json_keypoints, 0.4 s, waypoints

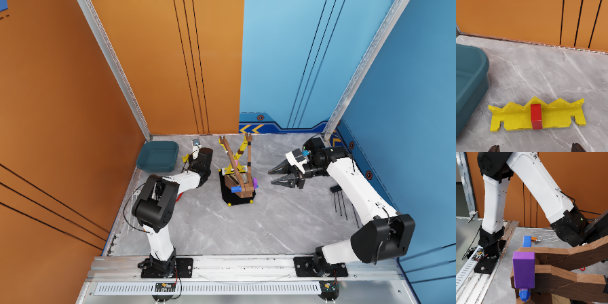R 221 -98 322, -14 98 -13, 99 14 -1, 38. L 487 223 127, 86 33 -40, 32 -94 -8, 48. Camera -129 51 876, 64 1 -76, 0 -100 -1
{"right": {"points": [237.9, -216.2, 337.9, 193.0, -102.4, 322.1, 250.0, -94.5, 321.6]}, "left": {"points": [384.0, 183.4, 174.6, 497.8, 190.9, 124.2, 475.8, 254.9, 129.8]}}

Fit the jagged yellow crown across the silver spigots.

{"right": {"points": [237.7, -216.3, 337.9, 192.6, -102.4, 322.2, 249.9, -94.5, 321.7]}, "left": {"points": [386.1, 183.3, 143.0, 499.0, 188.4, 90.2, 476.1, 252.3, 91.1]}}
